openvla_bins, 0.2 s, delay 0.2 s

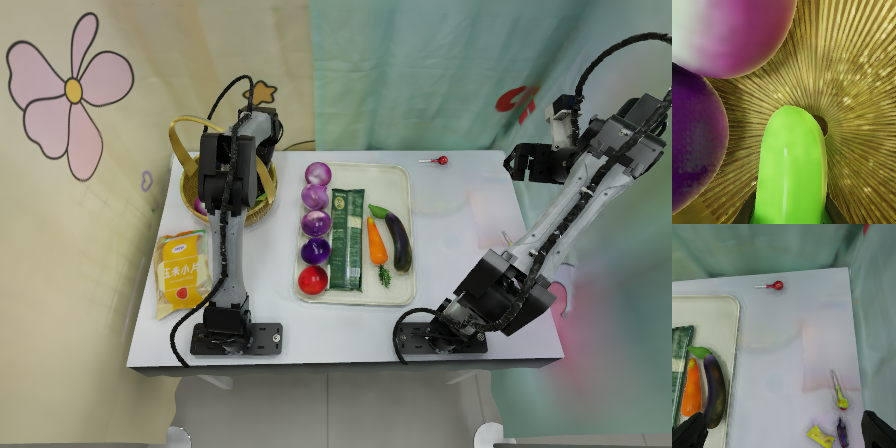R 371 -112 727, -10 -15 98, 99 5 11, 93. L -235 -81 1050, -34 64 69, -17 -77 62, 36. Camera 902, 2 -49 -87

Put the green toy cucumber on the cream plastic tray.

128 128 128 128 128 128 255 123 105 115 129 157 151 53
